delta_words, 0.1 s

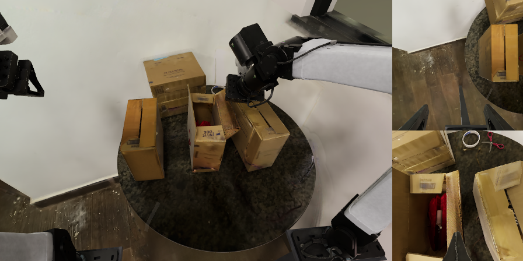R 116 403 472, -18 83 53, 98 18 5, 0. L -353 261 321, -5 90 44, 100 1 9, 69. Camera 678, 0 76 65, 100 0 0

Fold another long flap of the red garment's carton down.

R right 29 down 7 near 16 ccw 2 tipleft 8 L right 0 tipaway 0 open 1
